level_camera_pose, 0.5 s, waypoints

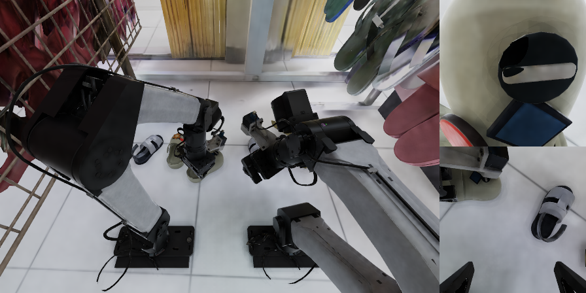R 102 437 284, -26 89 39, 82 -1 57, 87. L -78 535 314, -7 99 -7, 69 0 -72, 50. Camera 561, -1 79 61, 100 1 0
R525609321474589539582499557087 L481634329493599493569500428050

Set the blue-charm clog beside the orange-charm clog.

R525609321474588539582499558088 L486630340498600490599500486030
